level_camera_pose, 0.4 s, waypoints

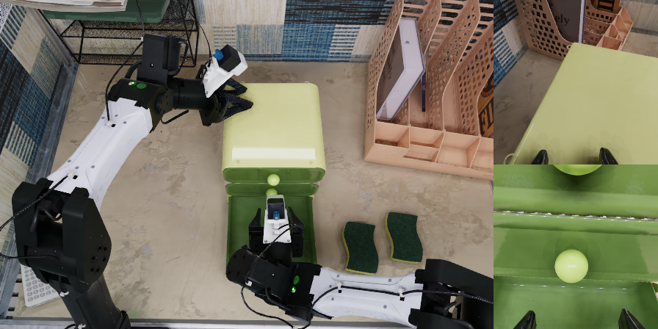R 51 759 245, 1 40 92, 100 -4 1, 62. L -14 619 443, 87 43 24, 28 -2 -96, 35. Camera 858, -1 90 43, 100 1 0
R513690311501540592600496501062 L497655361587543524528498404035

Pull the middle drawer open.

R511686319501532595600499499061 L495662360584550523531491405036
